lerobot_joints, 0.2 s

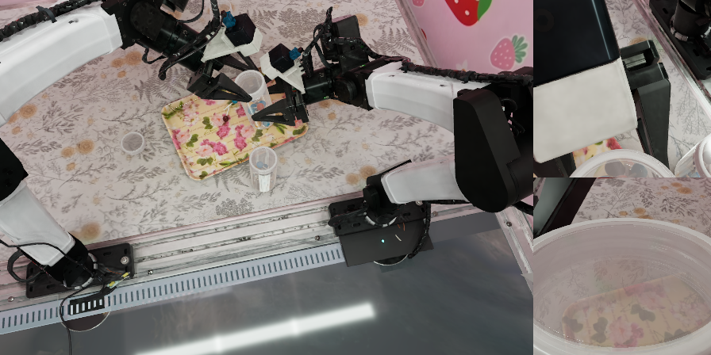R joints 15 72 31 -3 -66 -41, 215 -90 159, 5 96 -28, 100 -6 -2, 54. L joints -44 105 92 -50 49 58, 218 -75 222, -30 -76 -58, -92 39 -4, 56. Camera -146 -33 710, 35 -8 -93, -20 -98 1
{"right_j1.pos": 14.7, "right_j2.pos": 71.8, "right_j3.pos": 30.5, "right_j4.pos": -3.3, "right_j5.pos": -66.4, "right_j6.pos": -40.9, "right_grip.pos": 57, "left_j1.pos": -43.6, "left_j2.pos": 104.6, "left_j3.pos": 91.8, "left_j4.pos": -49.9, "left_j5.pos": 48.6, "left_j6.pos": 57.5, "left_grip.pos": 59}

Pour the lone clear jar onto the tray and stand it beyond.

{"right_j1.pos": 20.5, "right_j2.pos": 58.6, "right_j3.pos": 19.2, "right_j4.pos": 18.0, "right_j5.pos": -42.4, "right_j6.pos": -13.6, "right_grip.pos": 42, "left_j1.pos": -45.2, "left_j2.pos": 96.5, "left_j3.pos": 81.6, "left_j4.pos": -32.5, "left_j5.pos": 39.3, "left_j6.pos": 32.3, "left_grip.pos": 42}
